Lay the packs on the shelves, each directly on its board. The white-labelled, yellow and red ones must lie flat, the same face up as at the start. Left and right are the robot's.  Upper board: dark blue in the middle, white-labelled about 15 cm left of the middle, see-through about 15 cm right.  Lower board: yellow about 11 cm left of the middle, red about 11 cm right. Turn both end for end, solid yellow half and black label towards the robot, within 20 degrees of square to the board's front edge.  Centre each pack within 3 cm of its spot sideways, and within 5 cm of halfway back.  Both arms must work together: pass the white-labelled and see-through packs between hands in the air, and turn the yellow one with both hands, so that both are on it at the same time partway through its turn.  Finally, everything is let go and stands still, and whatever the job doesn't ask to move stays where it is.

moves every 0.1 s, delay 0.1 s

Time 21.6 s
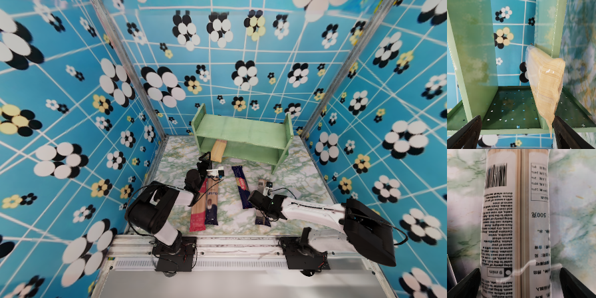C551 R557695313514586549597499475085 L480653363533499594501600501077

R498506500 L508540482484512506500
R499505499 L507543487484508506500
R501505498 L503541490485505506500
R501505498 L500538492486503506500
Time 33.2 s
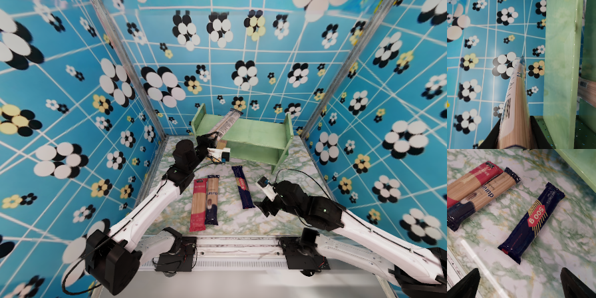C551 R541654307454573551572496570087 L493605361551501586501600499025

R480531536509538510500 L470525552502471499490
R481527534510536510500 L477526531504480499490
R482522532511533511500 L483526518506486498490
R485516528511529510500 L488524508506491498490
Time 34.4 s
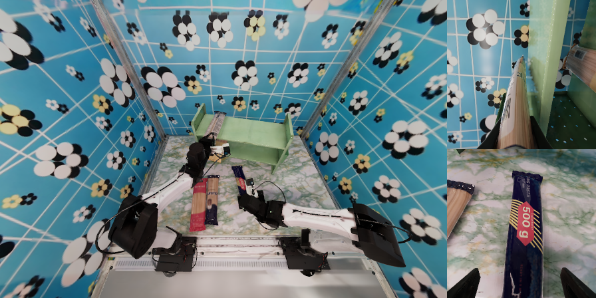C551 R531677318483567572597501523087 L487622375527500596501600500025

R499494508506504500500 L494509504500496501490
R499494507505503500500 L495508504500496501490
R499495505504502500500 L495506503500497501490
R500497503 L497502502
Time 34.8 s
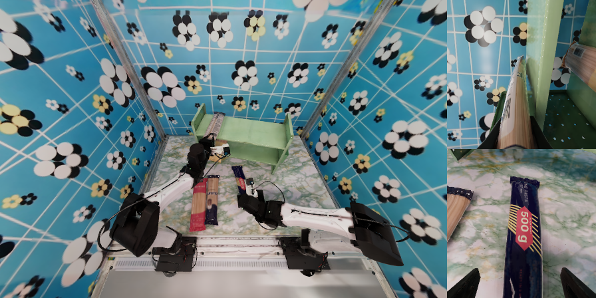C551 R531675320485564575598500520087 L486624376524500597501600500025

L498500501
hold
R501502499
R501502499
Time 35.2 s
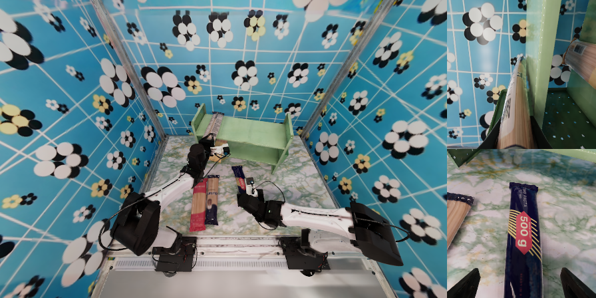C551 R531675321485563576598500519087 L485624377523500597500600500025

R500502499
R500502499
R500502499
R500502499
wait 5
R501509501 L500500500500500500540
R502517503499500499500 L500500500500500500540
R503531504 L500502500499500500540
R503540504 L500514501494500502515
R502540503 L494516492493503503510
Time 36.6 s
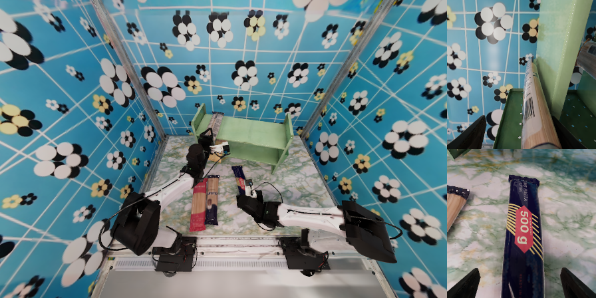C551 R531681321486564575598497520087 L485619376523492597503600507071

R499534504 L488519484492507503500
R496524504501501505500 L475521466491514504500
R495518505501501505500 L467521451491521504500
R496511505501501505500 L475521453491521503500
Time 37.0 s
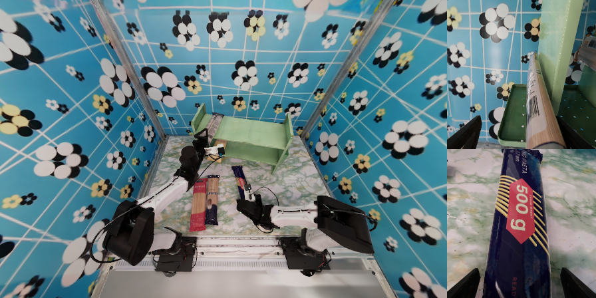C551 R532693320488565575598495520087 L477619371527492596503600508078

R498508504501501504500 L490520462491521502500
R500504503501501503500 L508522478491517501500
R501503502 L514525487490514501500
R503502501 L512525493490509501500
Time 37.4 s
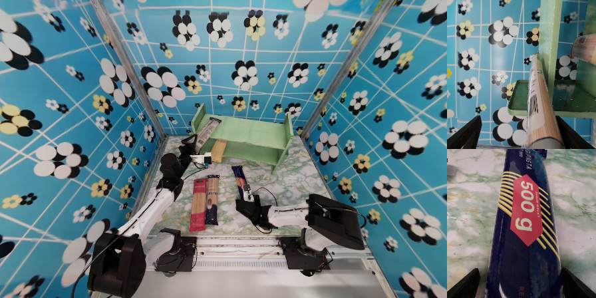C551 R531695321486564575598498520087 L470617361540491591502600509078

R504503501 L507524495490505500500
R505503501 L504523497490503500500
R504503501 L503523497490502500500
R504502501 L502521498491502500500
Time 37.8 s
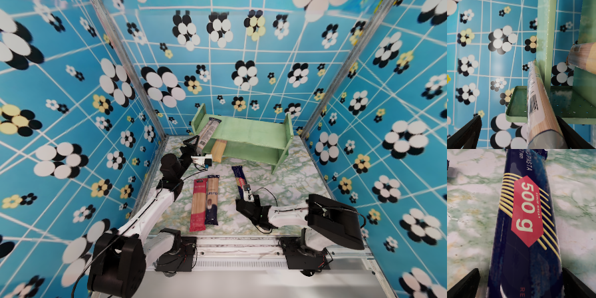C551 R531696321485564576598499520087 L472618360544492589502600507078

R502502501 L502518498492501500500
L501517500493501500500
L501516501493500501500
L501514501494500501500
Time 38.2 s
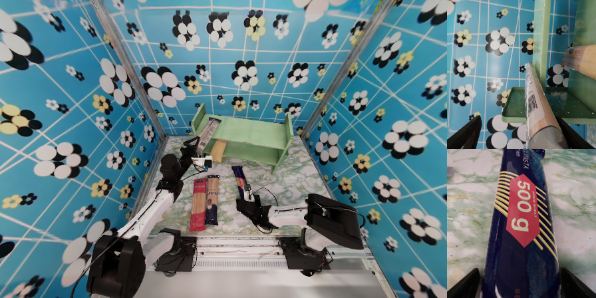C551 R531696321486564576598499519087 L472620359545495589503600505078

L500512501495500501500
L500509501497500501500
L500506501
L500504501
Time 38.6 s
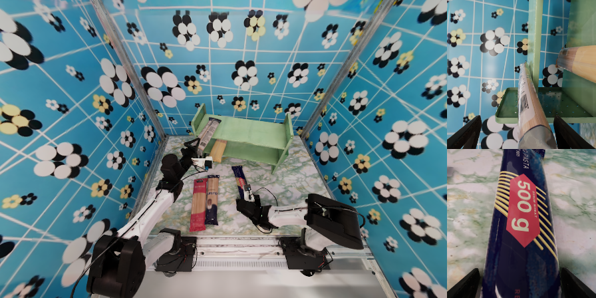C551 R531696321486564576598499519087 L472622359546498589502600501078

L500502501
hold
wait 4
L496503501500500500482
L493506502500500500482
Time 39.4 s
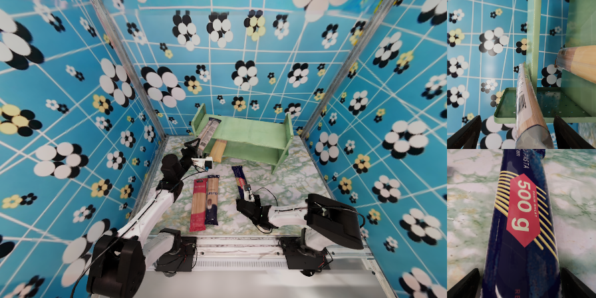C551 R531696321486564576598499519087 L472623359546499589502600500074

L493505502500500500460
L497501501501500500460
L500496500502500500460
L500493500503500500471
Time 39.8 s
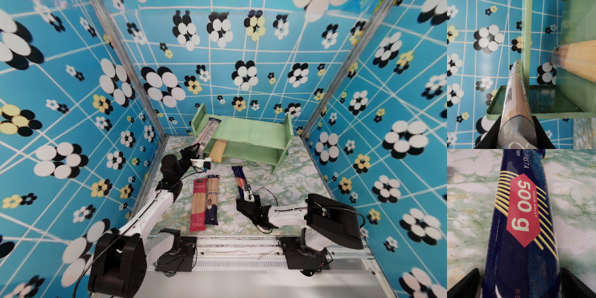C551 R531696321486564576598499519087 L470626360545502589502600497027

L500493500503500500473
L500493500503500500474
L500493500503500500474
L501487501504500499490
L501480501505500499490
L509473510506499498490
L517465518506497498490
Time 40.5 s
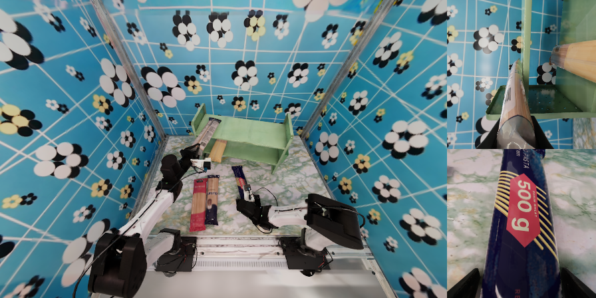C551 R531696321486564576598499519087 L470626360545502589502600497026

L525466527506494498490
L529468530507492498490
L526471530508490498490
L523473531508489498490
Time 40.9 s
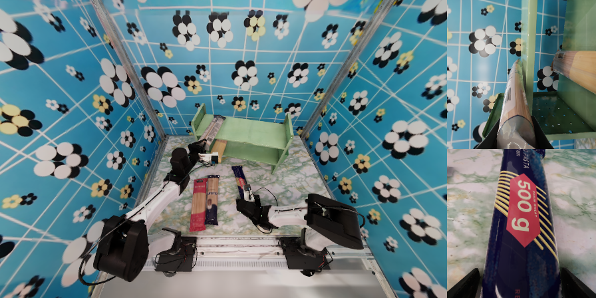C551 R531696321486564576598499519087 L480625368543504590501600495026

L514478525508490498490
L507483519507492498490
L500487511506494498490
L498489508505495499490
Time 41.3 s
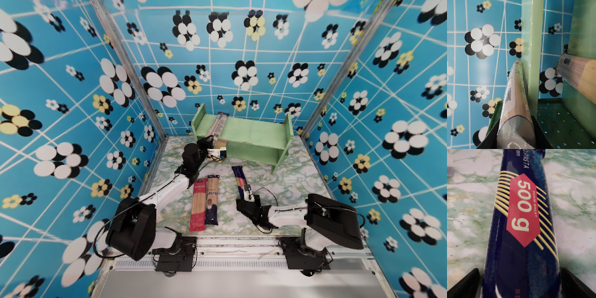C551 R531696321486564576598499519087 L486625374539503592500600496026

L497490506505496499490
L497490506504496499490
L497490505504496499490
L497490505504496499490
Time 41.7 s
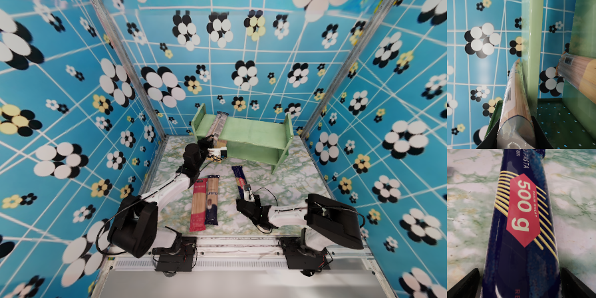C551 R531696321486564576598499519087 L486626375538503593500600497026

L497490505504497499490
L496490504504497499490
L497490504504497499490
L498490503503497499490
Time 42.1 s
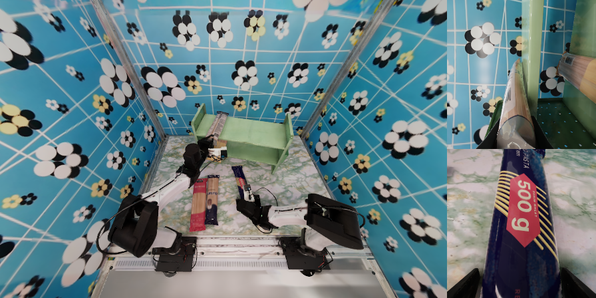C551 R531696321486564576598499519087 L486626375537502593500600498026

L498490503503498499490
L498490502503498499490
L498491501
L499491500
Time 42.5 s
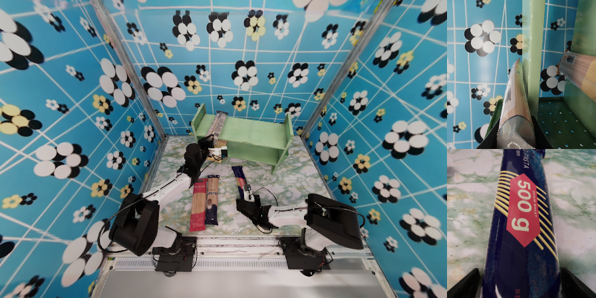C551 R531696321486564576598499519087 L486626376535502594500600498026

L499491500
L499491500
L499491500
L499491500
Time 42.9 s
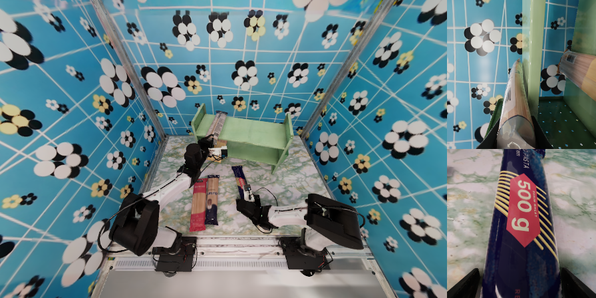C551 R531696321486564576598499519087 L486626376535502594500600498026

L500492500
L500492499
L500492499
L501492499
L501492499
R500499500500500500460 L501492499502501499540
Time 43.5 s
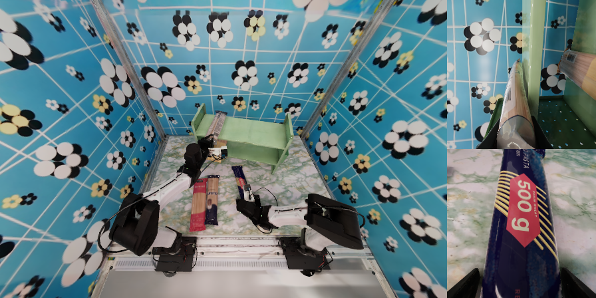C551 R531696321486564576598499519087 L486626376534502594500600498026

R500500500500500500460 L501492499502501499540
R500500500500500500468 L500494499501501499540
R500500499499500500474 L500514498495501501529
R500500499499500500475 L500517498494501502524
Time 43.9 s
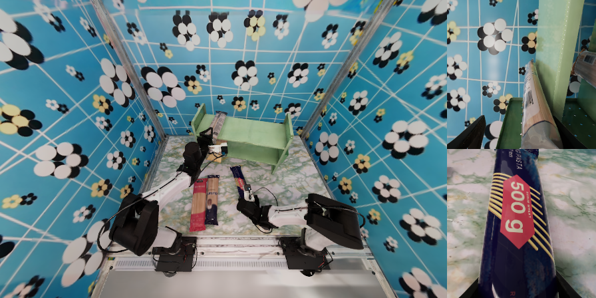C551 R531696322486564576598499519062 L486619376534494594503600506075

R500500499499500500475 L500519498493501502511
L500524499492501503500
L500524500492501503500
L501523500492501502500
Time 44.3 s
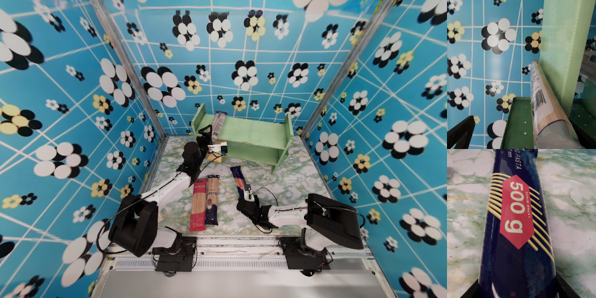C551 R531696322486564576598499519061 L485618376534493594503600507093

R501492496 L500525498493501502500
R502484492 L500523496495501501500
R503463483 L495517488497503501500
R501442476 L490507481499505500500
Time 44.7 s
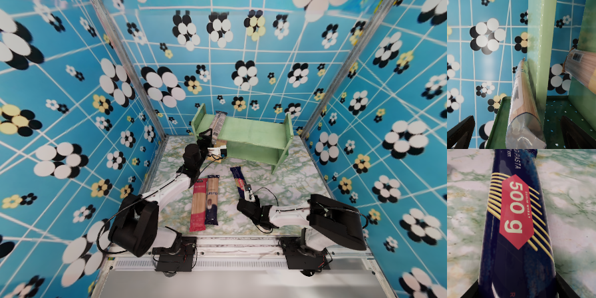C551 R533695320487566574598497520060 L485625375535499594501600501093

R485426466503500503490 L478500460500510498500
R469414465506501506490 L470498443500514498500
R459403479509507507490 L470510433490513492500
R463397494511513507490 L477521432480511487500
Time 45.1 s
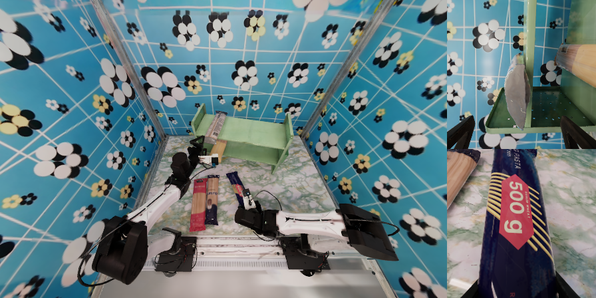C551 R526681305483572567596496529060 L474625362539499592502600501093

R473393513513518505490 L489534444470504482500
R482394523515520502490 L493547455462498479500
R493393528516518500490 L495556467458491478500
R500390529517515500490 L493561472456486477500
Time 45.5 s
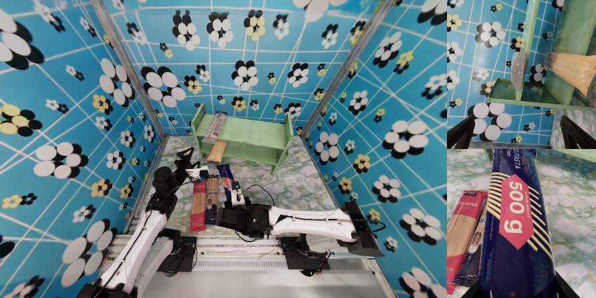C551 R511655304486571569598501519060 L468626343543507590519597484093

R510396530517513500490 L491560474457482478500
R517402530518511499490 L488557474459478478500
R520424527517509498490 L488553474462474478495
R520443522516508497490 L487549474464472479495
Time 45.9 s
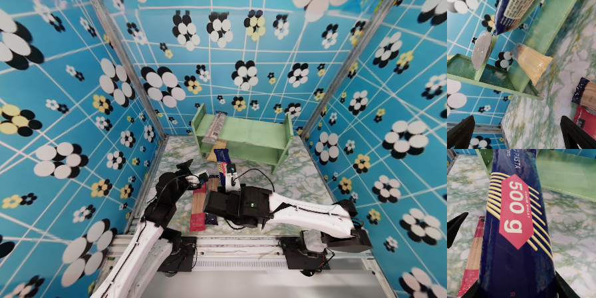C551 R507629309490568572599503512060 L468640334535532588543578454092

R518461516514506497490 L487548474467470480500
R514469513514505499490 L486547475468468481500
R511470513514505501490 L488543476471466481500
R509468513514504503490 L488541477472464482500
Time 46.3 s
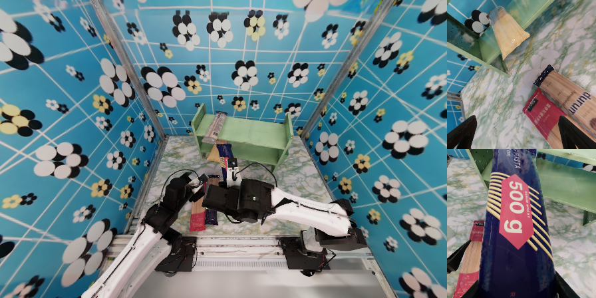C551 R509625310495568573599497510060 L467654326524554580567550446088

R508467514514504504490 L488537479474463482500
R507467514515504505490 L488535480475462483500
R507468514514505505490 L489529481477461483500
R507471513513505504490 L492524482479460483500
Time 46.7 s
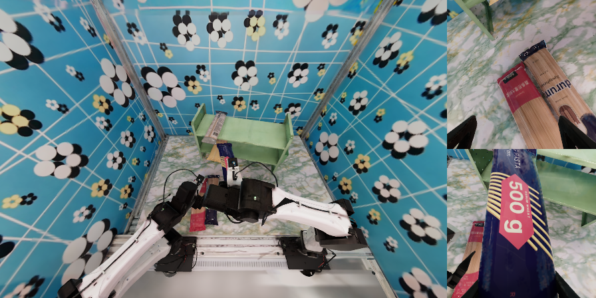C551 R509624311495567574599497510060 L465666318511572568589523460088

R506475511512504504490 L493520484482462485500
R507483509510503502490 L494518485484465487500
R506490506507502500490 L494513488488472491500
R505494504504502500490 L495508492492479494500
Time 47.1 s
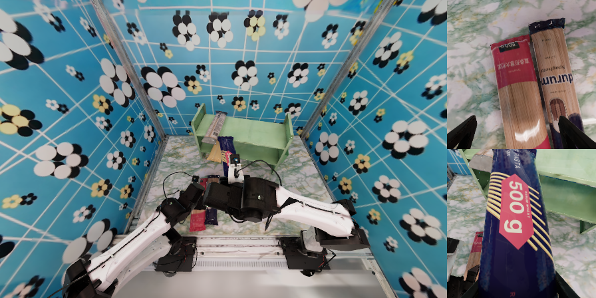C551 R510619313494561579600500508060 L464674313502584554599504490088

R503498502 L497502496496487497500
L498499498498493499500
R500502499 L499498499499497501500
R500502499 L499498500
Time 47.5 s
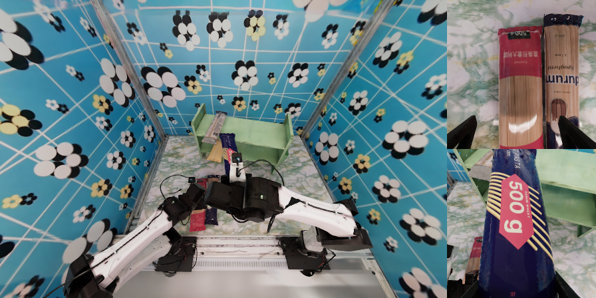C551 R511617314495558581600500506060 L463676311500586550600498504088

R500502499 L500498500
R500502499 L499497500
R500502499 L499498501
R500502499 L498498501
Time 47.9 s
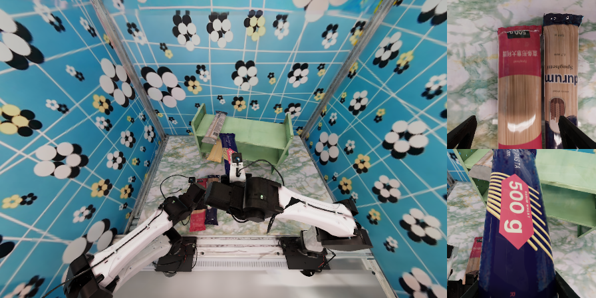C551 R511617314495558581600500506060 L464676311500587550600498504088

R500502499 L498500501
R500502499
hold
hold
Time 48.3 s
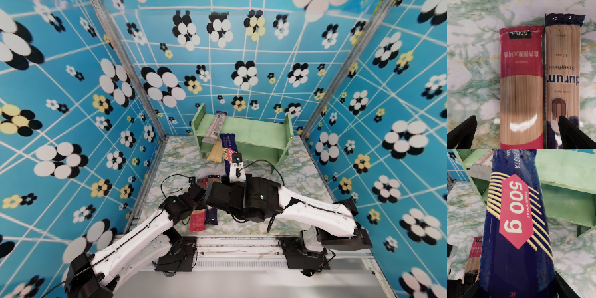C551 R511617314496558581600499506060 L463676311498587550600500505088

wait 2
R501499507 L501507500
R502497513 L502515499
R506492530 L502529499
R508487544500500501490 L500541499
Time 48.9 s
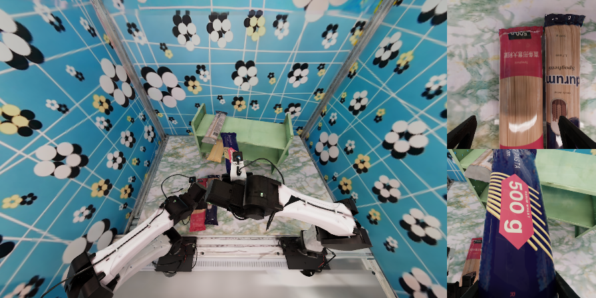C551 R513617317498558581600498505060 L464677311498587550600500504088

R509482555 L500543500
R507476559499497504490 L502537503502499498500
R503472559499495505490 L505528506504499496500
R498473560499494505490 L505523506504499496500
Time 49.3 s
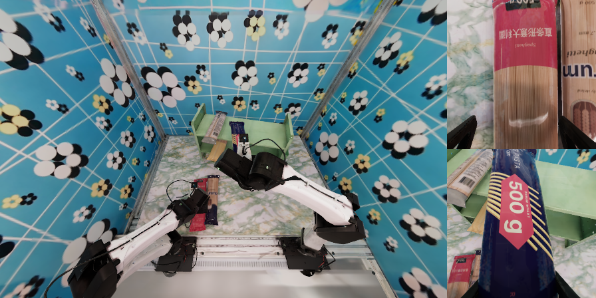C551 R521612335505558581600495498060 L463690310496588547600503504088

R493486562500494504490 L503517504503499497500
R491499564500494502490 L501514502
R490510562501496502490 L501509501
R489511563504497505490 L501507500
